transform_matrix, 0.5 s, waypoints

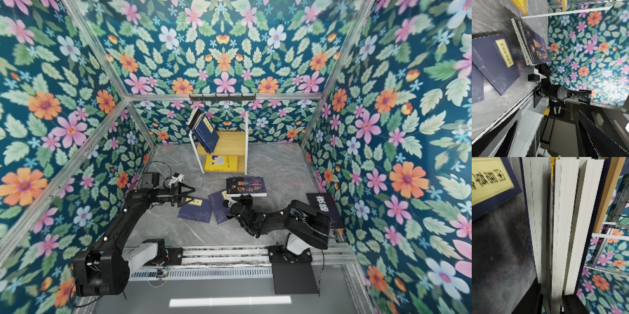R 272 -107 104, 95 -4 -30, 30 1 95, 20. L 208 149 226, 14 -96 -25, 5 -24 97, 80. Camera -120 -48 891, 64 -1 -77, -2 -100 0
right matrix: 0.035 0.305 0.952 0.272 0.999 0.010 -0.040 -0.107 -0.021 0.952 -0.304 0.104; gripper: 0.020
left matrix: 0.989 0.045 0.141 0.208 0.148 -0.245 -0.958 0.149 -0.009 0.969 -0.249 0.226; gripper: 0.080

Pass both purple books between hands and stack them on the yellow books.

right matrix: -0.515 0.211 0.831 0.179 0.856 0.078 0.511 -0.092 0.043 0.974 -0.221 0.247; gripper: 0.000
left matrix: 0.989 0.045 0.141 0.209 0.147 -0.245 -0.958 0.149 -0.009 0.969 -0.249 0.226; gripper: 0.081
